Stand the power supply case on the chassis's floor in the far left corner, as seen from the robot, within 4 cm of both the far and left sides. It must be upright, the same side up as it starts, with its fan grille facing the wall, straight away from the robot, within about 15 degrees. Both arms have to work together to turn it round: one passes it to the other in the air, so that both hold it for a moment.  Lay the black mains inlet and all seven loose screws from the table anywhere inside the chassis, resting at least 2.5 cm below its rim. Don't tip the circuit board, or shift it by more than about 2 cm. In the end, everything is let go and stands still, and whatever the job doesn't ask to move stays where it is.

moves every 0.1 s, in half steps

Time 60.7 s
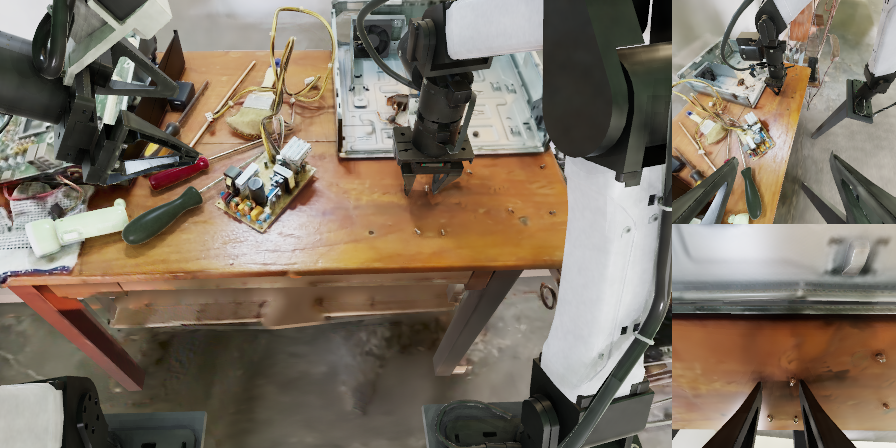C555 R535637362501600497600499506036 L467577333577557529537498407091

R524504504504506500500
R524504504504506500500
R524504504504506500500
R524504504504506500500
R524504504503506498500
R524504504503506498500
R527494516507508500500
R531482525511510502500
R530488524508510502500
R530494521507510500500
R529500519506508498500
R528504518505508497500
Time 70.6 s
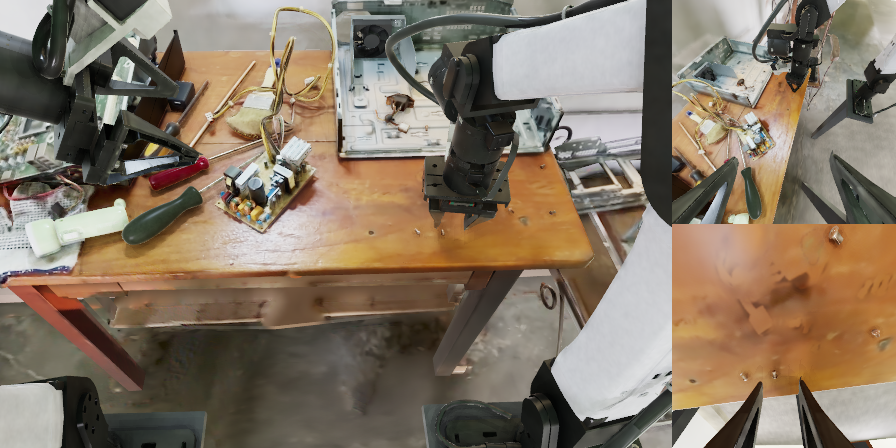C555 R543634344505600501599495489035 L467577333577557529537498407091

R480522487494500506500
R481522489494500506500
R480522487494500506500
R481520486494500506500
R481514489494500506500
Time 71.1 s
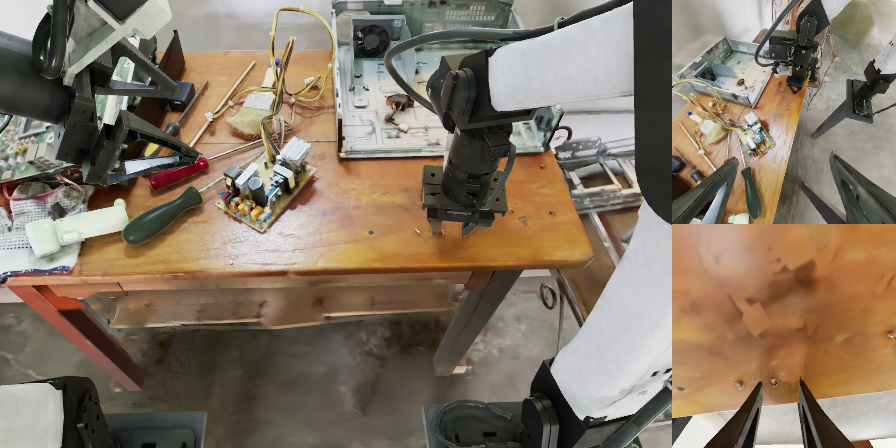C555 R543637343504600500599496489035 L467577333577557529537498407091

R482510490494500506500
R481506493494500506500
R481506493497500507500
R481504493497500507500
R481504493497500507500
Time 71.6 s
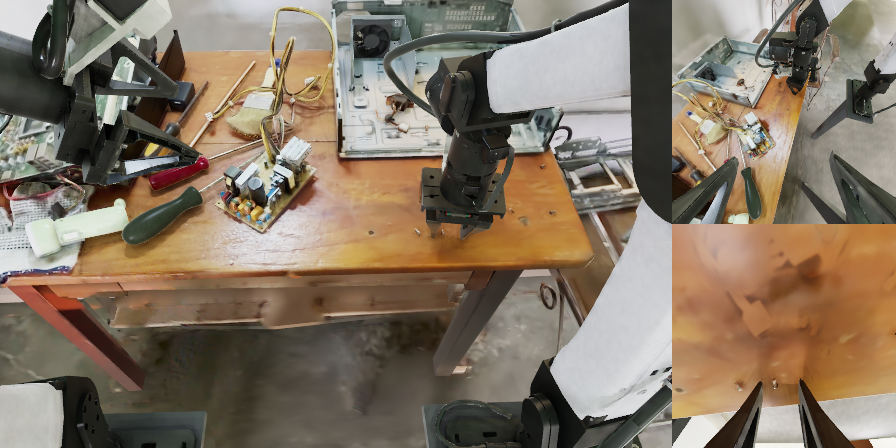C555 R542637343504600500599496490035 L467577333577557529537498407091

R484504494496502505500
R490504495
R493502497
R493502497
R495502496
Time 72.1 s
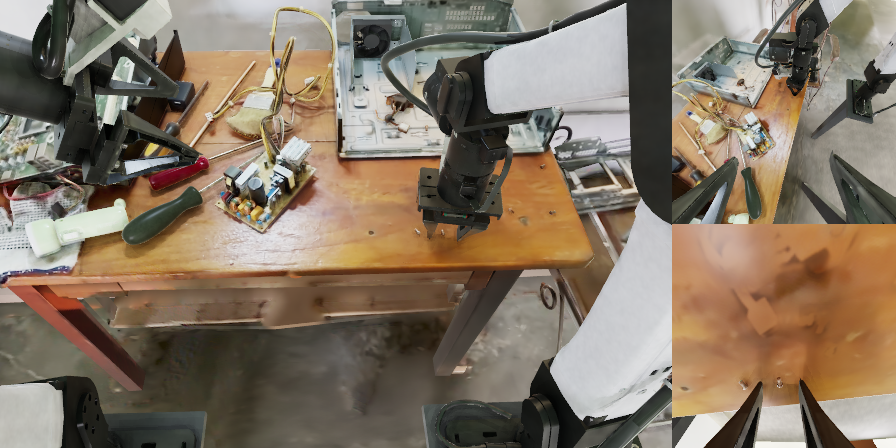C555 R541637343502600499599498488035 L467577333577557529537498407091

R495504496498498501470
R493504497498498501470
R499504498497498499489
R499504498
R499504498
hold
R500504500500500500506
hold
R501504497
R499504498
R500472496503498501500
R500440493507496500500
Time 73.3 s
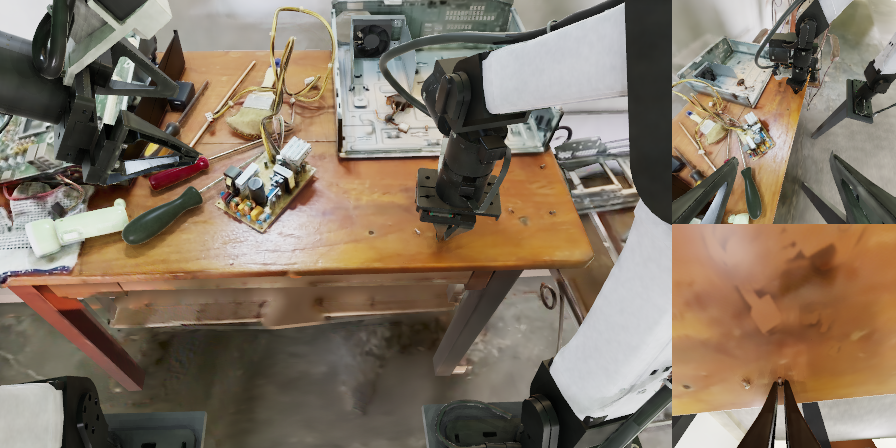C555 R540637341502600497599498489005 L467577333577557529537498407091

R504416524517494501500
R506396568533494503500
R510416603536492501500
R516442609533490500500
R524466608528492496500
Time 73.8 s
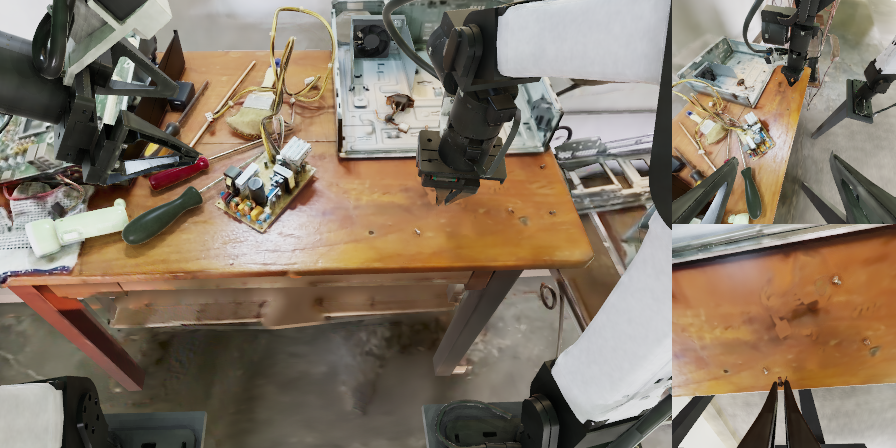C555 R539626351499600509600501493005 L467577333577557529537498407091

R525482579518494495500
R527482578518494495500
R529478593523494495500
R532474613527494494500
R528478584520496494500
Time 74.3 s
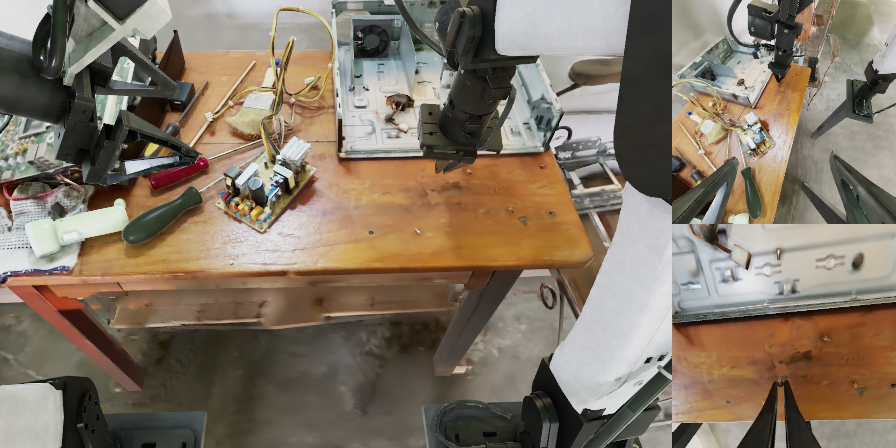C555 R541627365498599517600502496005 L467577333577557529537498407091

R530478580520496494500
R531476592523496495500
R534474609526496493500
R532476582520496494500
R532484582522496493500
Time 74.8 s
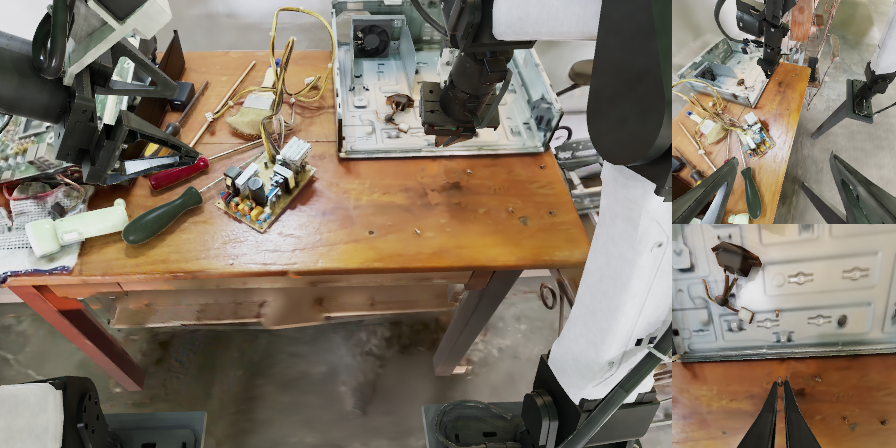C555 R542628379498597525600502499005 L467577333577557529537498407091

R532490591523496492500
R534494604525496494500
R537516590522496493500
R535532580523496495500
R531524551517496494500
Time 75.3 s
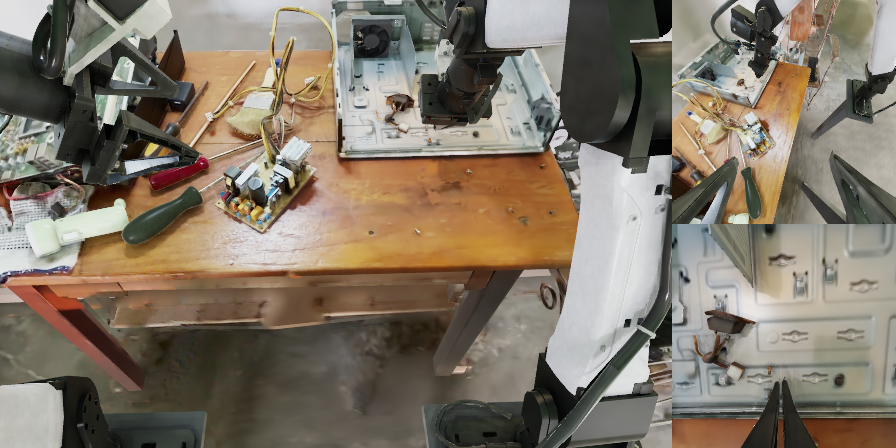C555 R544635394497593537600502502001 L467577333577557529537498407091

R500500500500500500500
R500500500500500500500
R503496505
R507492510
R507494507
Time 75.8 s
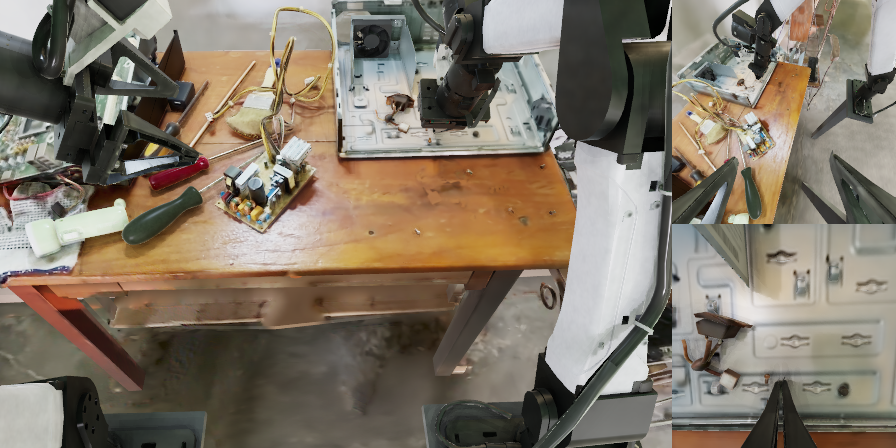C555 R545636395497593537600502503001 L467577333577557529537498407091

R509494506
R509466506504502500514
R508438505
R498430478499498498527
R489420462498496497521
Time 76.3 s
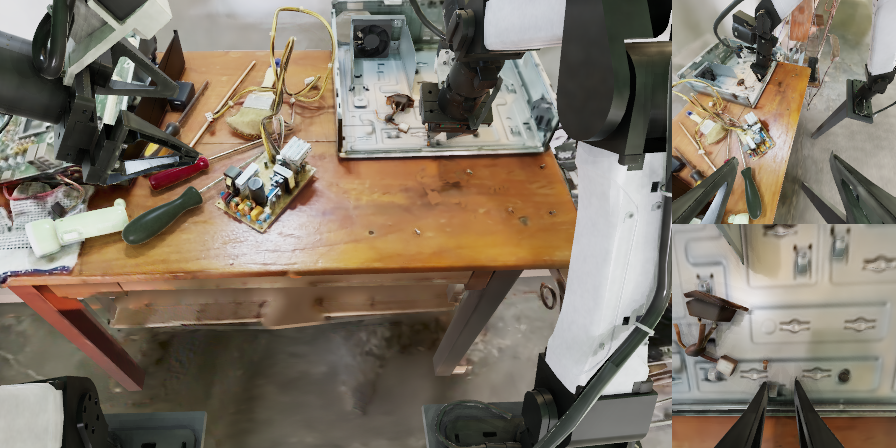C555 R545635390498596530600501503030 L467577333577557529537498407091

R486418464503494498510
R481432453502492496500
R482454435497492495500
R483470425492492495500
R484470424492490495500
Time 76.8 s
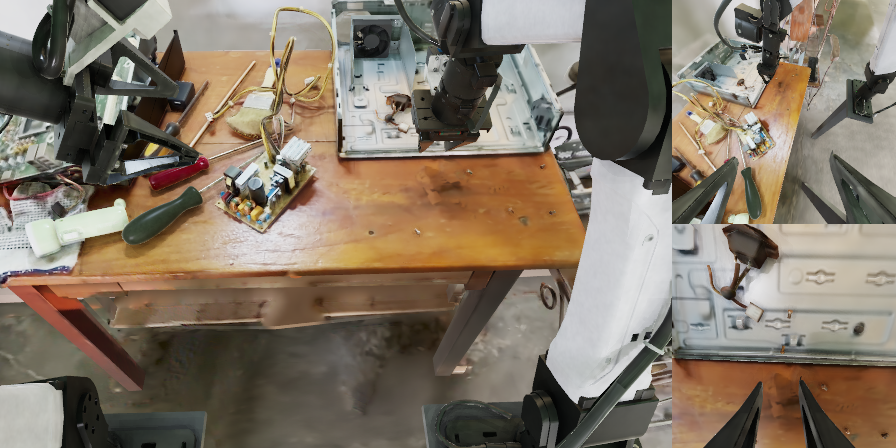C555 R540631376497598521600501509035 L467577333577557529537498407091

R484468424492490495500
R485466429494492494500
R482468428494492494500
R483472425494492494500
R485472429494492494500
